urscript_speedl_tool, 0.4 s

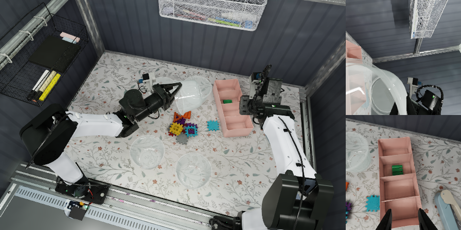R 286 665 470, 4 73 68, 100 -3 -3, 35. L 16 599 497, 80 -11 59, -2 -99 -15, 8. Camera 864, 0 85 53, 100 0 0

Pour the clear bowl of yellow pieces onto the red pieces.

speedl(in_tool([0.000, 0.000, 0.000, 0.00, 0.00, 0.00]), a=5) # right
rq_move(158) # right
speedl(in_tool([0.128, 0.020, -0.010, 0.42, -0.13, 0.58]), a=5) # left
rq_move(243) # left
